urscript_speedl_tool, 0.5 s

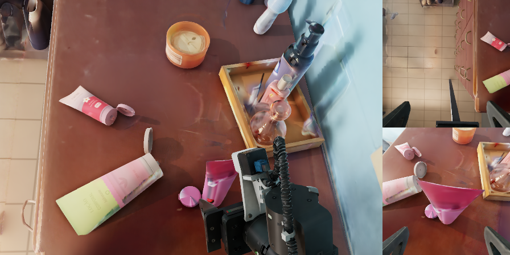R 152 588 216, -27 63 73, 94 0 35, 94. L -295 406 248, -4 90 43, 100 0 9, 94. Camera 699, 13 86 49, 99 -15 0

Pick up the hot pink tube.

speedl(in_tool([0.000, 0.000, 0.000, -0.01, 0.00, 0.00]), a=5) # right
rq_move(0) # right
speedl(in_tool([0.000, 0.000, 0.000, 0.00, 0.00, 0.00]), a=5) # left
rq_move(0) # left
